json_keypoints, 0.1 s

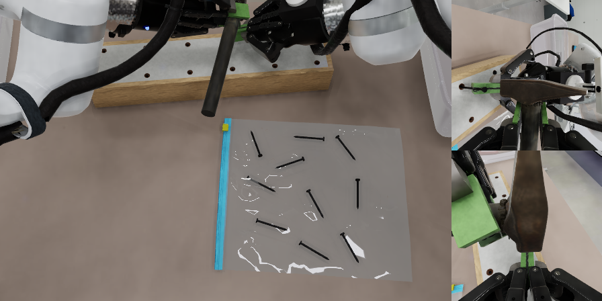R 615 -38 84, 20 84 -50, 97 -24 0, 2. L 588 -35 162, 19 -89 -42, -12 -44 89, 23. Camera 15 -10 854, 45 -1 -89, -1 -100 0
{"right": {"points": [590.8, -139.1, 144.2, 604.6, -35.5, 84.2, 625.6, -40.6, 84.1]}, "left": {"points": [565.4, 71.1, 212.2, 585.2, -45.0, 180.8, 590.4, -26.0, 142.9]}}

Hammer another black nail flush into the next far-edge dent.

{"right": {"points": [591.4, -138.9, 141.5, 605.6, -35.7, 81.2, 625.4, -40.4, 81.1]}, "left": {"points": [564.5, 71.7, 212.7, 585.8, -39.5, 171.7, 588.3, -30.7, 153.9]}}
